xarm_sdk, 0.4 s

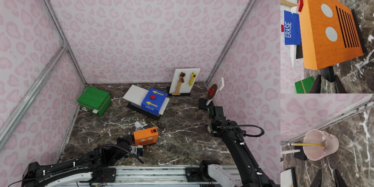R 210 -407 168, 30 -57 -77, -84 21 -49, 22. L 162 121 123, 70 -42 -58, -63 3 -78, 23. Camera -111 64 887, 64 -1 -77, -1 -100 0
right.set_servo_cartesian([209.5, -406.6, 167.9, -147.4, -24.4, -119.0])
right.set_gripper_position(200)
left.set_servo_cartesian([162.3, 121.1, 122.8, -126.7, -13.9, -110.9])
left.set_gripper_position(208)

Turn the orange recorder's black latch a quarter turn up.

right.set_servo_cartesian([215.4, -427.7, 160.6, -141.6, -24.1, -127.1])
right.set_gripper_position(191)
left.set_servo_cartesian([160.5, 113.8, 128.8, -133.4, -22.9, -111.4])
left.set_gripper_position(184)
